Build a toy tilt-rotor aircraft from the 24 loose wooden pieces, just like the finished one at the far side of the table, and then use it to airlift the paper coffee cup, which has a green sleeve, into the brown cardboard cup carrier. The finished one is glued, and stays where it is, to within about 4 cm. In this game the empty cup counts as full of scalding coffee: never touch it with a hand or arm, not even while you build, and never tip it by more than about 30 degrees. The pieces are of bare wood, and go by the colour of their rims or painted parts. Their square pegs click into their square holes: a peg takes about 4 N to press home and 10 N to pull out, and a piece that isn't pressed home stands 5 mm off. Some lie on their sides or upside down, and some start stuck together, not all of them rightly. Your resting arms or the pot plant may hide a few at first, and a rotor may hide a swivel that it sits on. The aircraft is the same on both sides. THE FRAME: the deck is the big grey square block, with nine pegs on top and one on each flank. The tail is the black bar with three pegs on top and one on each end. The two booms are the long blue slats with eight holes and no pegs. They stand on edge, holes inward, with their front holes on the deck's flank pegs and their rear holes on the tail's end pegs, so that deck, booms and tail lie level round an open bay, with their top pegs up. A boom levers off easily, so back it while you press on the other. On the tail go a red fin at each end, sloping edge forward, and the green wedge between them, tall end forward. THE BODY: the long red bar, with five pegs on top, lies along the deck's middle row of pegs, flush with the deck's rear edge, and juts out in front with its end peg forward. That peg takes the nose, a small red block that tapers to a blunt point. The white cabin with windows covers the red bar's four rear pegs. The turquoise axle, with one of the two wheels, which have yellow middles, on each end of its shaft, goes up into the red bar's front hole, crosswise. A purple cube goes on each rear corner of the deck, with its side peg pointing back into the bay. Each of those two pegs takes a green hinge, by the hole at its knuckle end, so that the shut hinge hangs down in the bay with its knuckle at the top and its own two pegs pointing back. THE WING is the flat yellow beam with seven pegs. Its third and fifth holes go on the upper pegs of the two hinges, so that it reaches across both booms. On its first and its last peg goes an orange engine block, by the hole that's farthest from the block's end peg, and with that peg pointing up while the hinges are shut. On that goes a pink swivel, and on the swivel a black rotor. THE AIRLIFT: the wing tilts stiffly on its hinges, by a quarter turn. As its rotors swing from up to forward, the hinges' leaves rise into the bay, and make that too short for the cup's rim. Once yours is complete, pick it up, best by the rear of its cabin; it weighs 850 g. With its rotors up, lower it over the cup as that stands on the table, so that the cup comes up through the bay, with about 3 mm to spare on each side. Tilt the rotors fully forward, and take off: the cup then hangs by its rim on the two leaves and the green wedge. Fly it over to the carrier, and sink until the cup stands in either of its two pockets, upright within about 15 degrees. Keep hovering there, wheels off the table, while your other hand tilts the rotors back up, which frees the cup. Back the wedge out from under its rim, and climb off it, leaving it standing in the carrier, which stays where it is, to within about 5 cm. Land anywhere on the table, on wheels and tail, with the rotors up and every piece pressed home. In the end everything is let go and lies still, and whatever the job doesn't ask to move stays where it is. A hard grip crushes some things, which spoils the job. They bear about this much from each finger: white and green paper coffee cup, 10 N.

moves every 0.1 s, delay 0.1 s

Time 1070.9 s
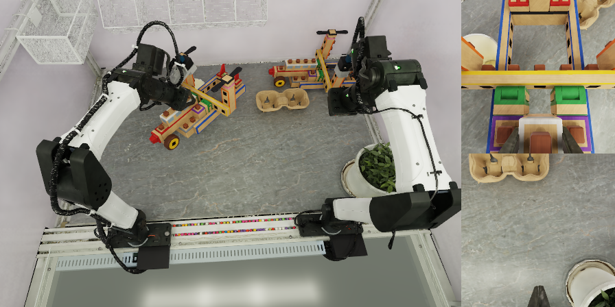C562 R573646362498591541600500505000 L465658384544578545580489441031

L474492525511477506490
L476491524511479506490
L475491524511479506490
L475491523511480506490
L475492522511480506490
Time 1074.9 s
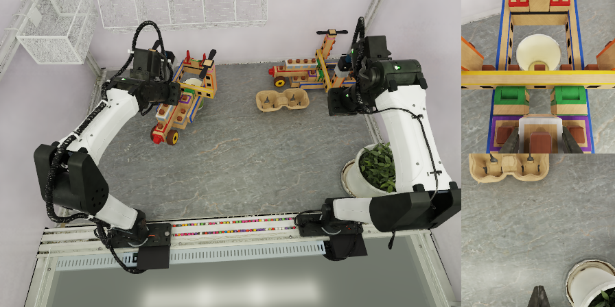C562 R573646362498591541600500505000 L453659392520574564596499472032

L495506499
L496505499
L497503499
hold
hold
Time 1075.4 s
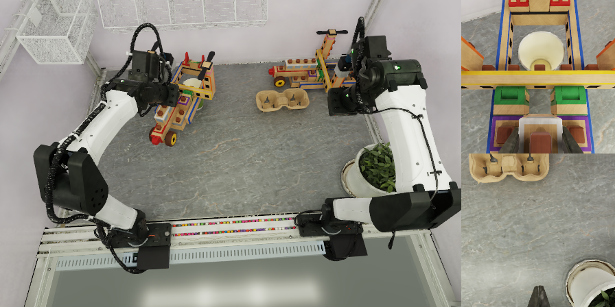C562 R573646362498591541600500505000 L451660392520575564596499471032

hold
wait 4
L502502501
L504503501
L504504502
L504506503501500500490
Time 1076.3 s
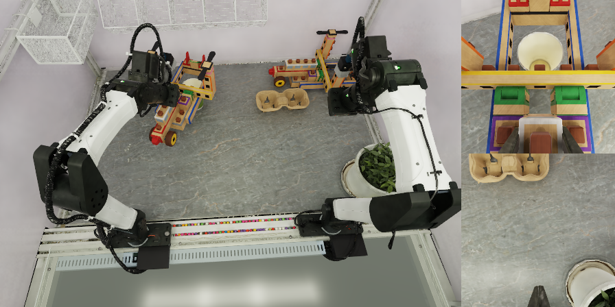C562 R573646362498591541600500505000 L452660392520574564596499471032

L503507503
L503507502
L502506502
L502505502
L502504502
